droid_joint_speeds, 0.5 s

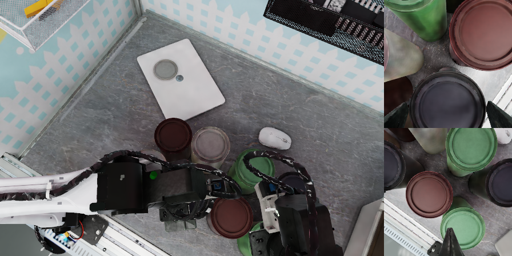R joints 40 75 81 -77 0 0, 205 -132 225, 25 22 -94, 64 -77 -1, 0. L joints -55 80 68 -52 -1 0, 194 35 156, 25 -34 -91, -81 -59 0, 99. Camera 135 5 762, 33 17 -93, 48 -88 2

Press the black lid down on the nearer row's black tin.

[0.00, 0.00, 0.00, 0.00, 0.00, 0.00, 1.00, 0.10, -0.03, 0.27, -0.29, 0.02, 0.04, 0.00]
